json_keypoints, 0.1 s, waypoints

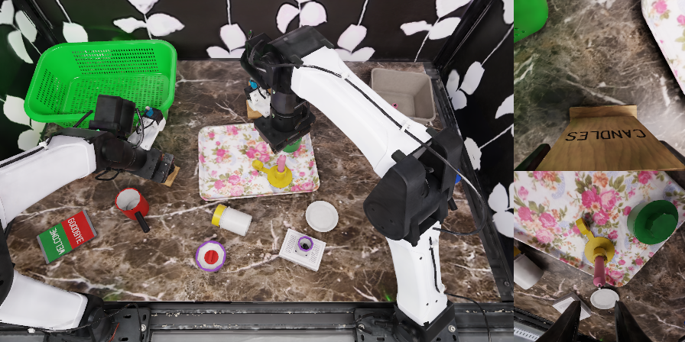R 347 -63 155, 0 -2 -100, 58 -81 2, 32. L 356 238 59, 37 -14 -92, -37 -93 -1, 92. Camera -3 -2 719, 45 -1 -89, 0 -100 1
{"right": {"points": [347.0, -60.1, 274.5, 331.6, -42.0, 154.1, 361.6, -84.0, 155.0]}, "left": {"points": [310.8, 255.3, 168.7, 335.0, 186.1, 58.4, 376.2, 290.6, 59.0]}}

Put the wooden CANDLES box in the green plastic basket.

{"right": {"points": [347.5, -60.2, 273.7, 330.9, -41.0, 153.5, 361.4, -83.7, 153.9]}, "left": {"points": [314.6, 252.9, 158.7, 336.9, 183.7, 47.7, 376.6, 289.7, 47.3]}}
